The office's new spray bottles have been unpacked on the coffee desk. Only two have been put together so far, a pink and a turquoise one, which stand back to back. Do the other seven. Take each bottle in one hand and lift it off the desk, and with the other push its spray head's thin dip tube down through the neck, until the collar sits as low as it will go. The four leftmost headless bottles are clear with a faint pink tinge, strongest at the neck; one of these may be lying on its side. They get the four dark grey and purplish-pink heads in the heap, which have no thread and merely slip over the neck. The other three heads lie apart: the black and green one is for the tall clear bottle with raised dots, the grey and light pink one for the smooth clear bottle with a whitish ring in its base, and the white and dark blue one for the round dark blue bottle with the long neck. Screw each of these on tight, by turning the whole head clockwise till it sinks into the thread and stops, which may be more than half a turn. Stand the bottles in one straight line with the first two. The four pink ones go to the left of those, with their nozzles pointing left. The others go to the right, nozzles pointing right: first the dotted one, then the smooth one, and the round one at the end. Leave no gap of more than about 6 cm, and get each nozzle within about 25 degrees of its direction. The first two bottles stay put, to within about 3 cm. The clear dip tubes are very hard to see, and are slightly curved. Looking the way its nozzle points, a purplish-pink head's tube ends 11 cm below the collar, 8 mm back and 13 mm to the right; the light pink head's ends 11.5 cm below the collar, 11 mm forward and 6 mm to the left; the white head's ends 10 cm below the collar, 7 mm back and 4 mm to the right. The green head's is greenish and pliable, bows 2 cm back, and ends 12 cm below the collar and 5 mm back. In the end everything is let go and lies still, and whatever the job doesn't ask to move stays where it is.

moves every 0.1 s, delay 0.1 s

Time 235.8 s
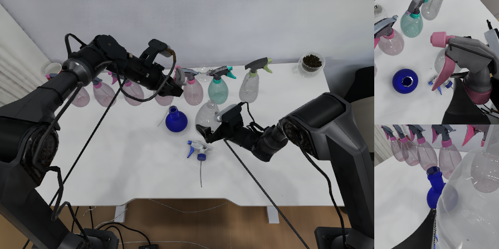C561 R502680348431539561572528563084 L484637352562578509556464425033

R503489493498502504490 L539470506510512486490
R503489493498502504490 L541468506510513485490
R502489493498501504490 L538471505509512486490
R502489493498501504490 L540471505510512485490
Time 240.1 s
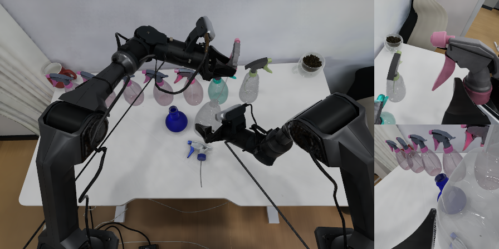C561 R501674344431538561572540557084 L521625357590543496509473404033

L493512505500497500490
L494508506500497500490
L493508505500497500490
L493509505
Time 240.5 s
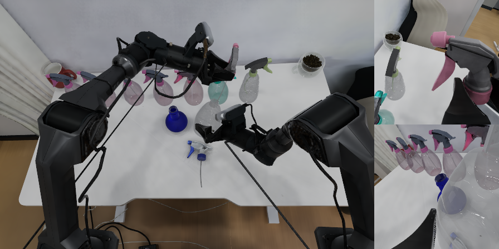C561 R501674344431538561572540557084 L520628356590543496509473404033

L494508505
L495505505
L496504505
L496504505
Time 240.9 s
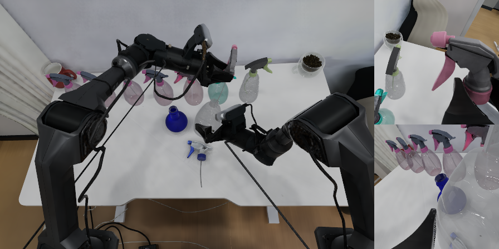C561 R501674344431538561572540557084 L519629356590543497509473404033

L496504505
L496504504
L497503504
L498501502
hold
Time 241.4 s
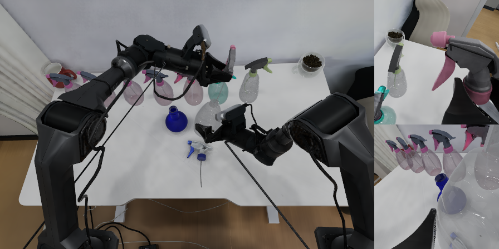C561 R501674344431538561572540557084 L518630357590543498511473404033

hold
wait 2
R500500501 L498505499
R501499501 L495511498
R501498501 L492520497
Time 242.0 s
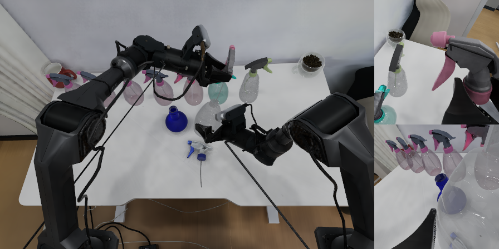C561 R501674344431538561572540557084 L518631357590543498512472405033

R501497501 L490527496
R501498501 L490530495
R502499501 L491532494
R502500500 L491533492
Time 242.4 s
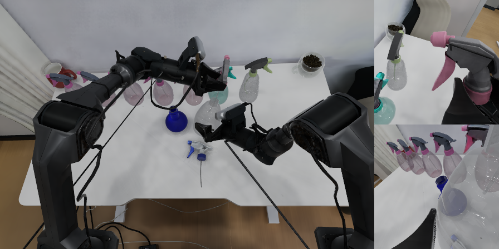C561 R501672345430537562572540557084 L515638355590543499512472405033

R502500500 L491535491
R502501500 L494529492
R502502500 L496522494
R502502500 L498515496
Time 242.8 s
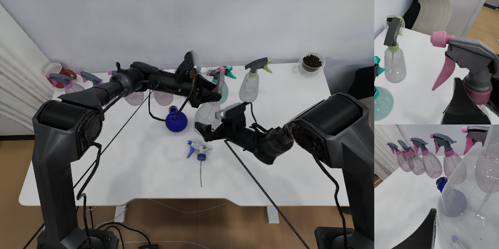C561 R501672345430537562572540557084 L512647353590543499512473404033

R502502500 L499512496
R502502500 L499511499
L500511502
L498509501
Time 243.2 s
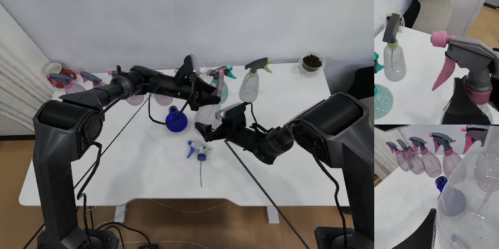C561 R501672345431537562572540557084 L511649352590543499512474404033

L496505499
L496503496
L497502494
L499501494
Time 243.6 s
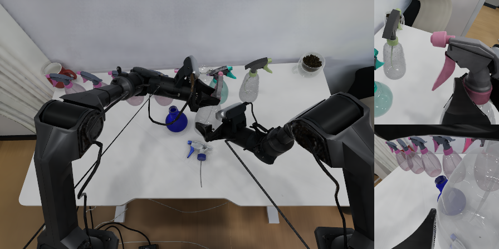C561 R501672345431538561572540557084 L511651352590543499512473405033

L503499494
L505500496
L507501498
L505502500
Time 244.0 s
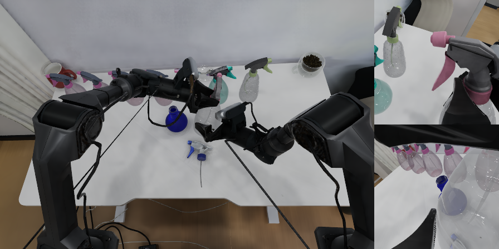C561 R501672345430538561572540557084 L510651352590544500513473405033

L504503502
L502504500
L499505498
L498506497
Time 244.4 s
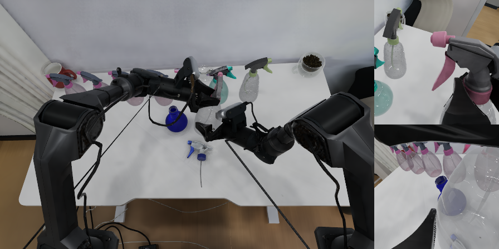C561 R502672345430538561572540557084 L511651352590543500513473404033

L499507496
L500506496
L500505497
L500505497
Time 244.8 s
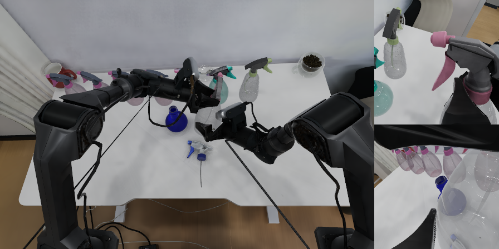C561 R502672345430538561572540557084 L510651352590543500512474404033

L500505497
L501505497
L501505497
L500504497
L500504497
L500503498
L500503498
L500502498
R499498501 L500502499
R499498501 L500502499
R500498501
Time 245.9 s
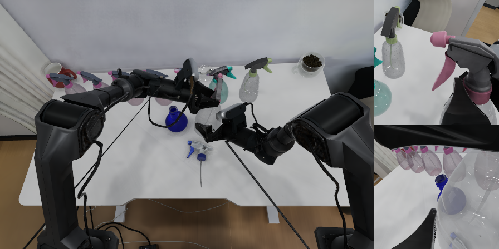C561 R502673344431538561572540557084 L510652352590543499512473404033

R500498501
R499498501
R499498501 L501497501
R499498501 L502494502499500502490
R500498501 L503491503
L504489504
L504490504
L503490503
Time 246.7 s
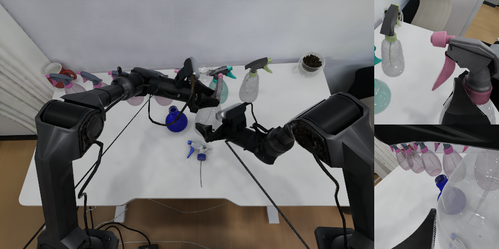C561 R502673345431538561572540557084 L510652352589545498512472405033

L502495502
L501499501502500500490
L501500503
L501501506
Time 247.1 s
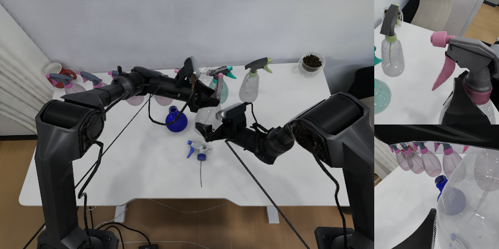C561 R502673345431538561572540557084 L511652352589545498512472405033

L498499505
L496497503
L496496499
L497495496
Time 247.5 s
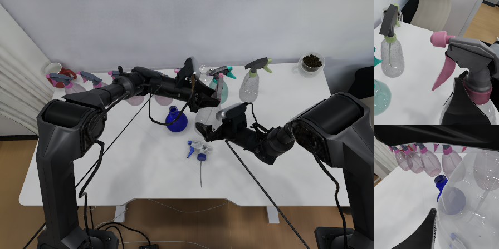C561 R502673345431538561572540556084 L511652352589545497511472405033

L500496495
L503496495
R501499501 L505498498
R501499502 L508499499
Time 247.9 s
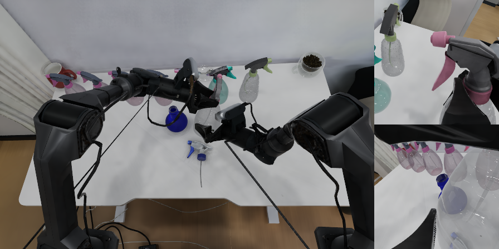C561 R501673344430538561572539558084 L510652351589545498512472405033

R501499502 L507500502
L506501504
L505500504
L502501501
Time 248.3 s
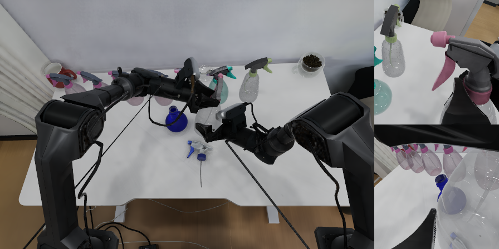C561 R502673345431538561572540557084 L511652352590544498512473404033

L498501498
L498502498
L498503498
L498503498
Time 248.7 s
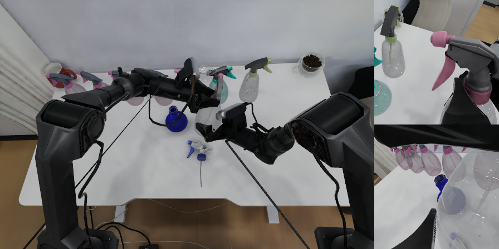C561 R502673345431538561572540556084 L511652352590544498511473404033

L499503499
L499502498
L499502498
L499502499
